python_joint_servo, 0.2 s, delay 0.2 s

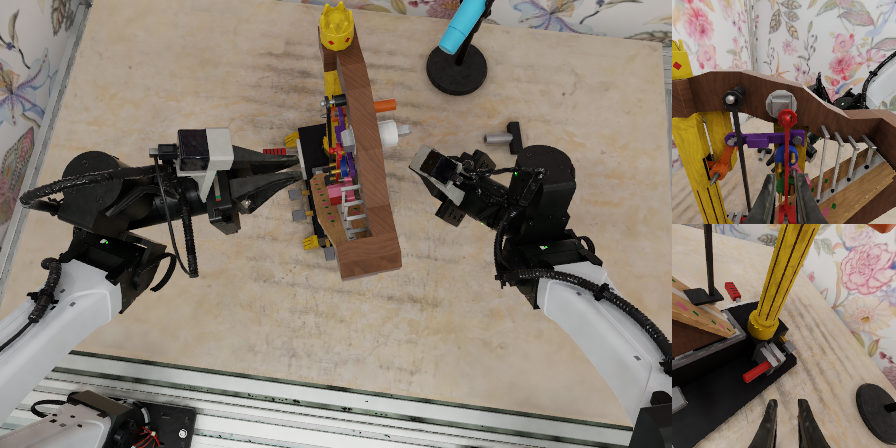R joints 15 102 55 18 -37 -41, 426 -84 136, 52 76 -39, 85 -40 35, 15. L joints -13 84 43 47 58 -6, 338 79 287, 33 -94 6, -94 -33 0, 14. Camera 159 1 764, 25 4 -97, 13 -99 -1
right.servo_j([0.262, 1.783, 0.959, 0.316, -0.640, -0.710])
right.gripper.move(0.015)
left.servo_j([-0.222, 1.462, 0.756, 0.822, 1.006, -0.098])
left.gripper.move(0.014)

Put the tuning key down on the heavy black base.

right.servo_j([0.202, 1.862, 1.154, -0.046, -0.501, -0.544])
right.gripper.move(0.039)
left.gripper.move(0.013)
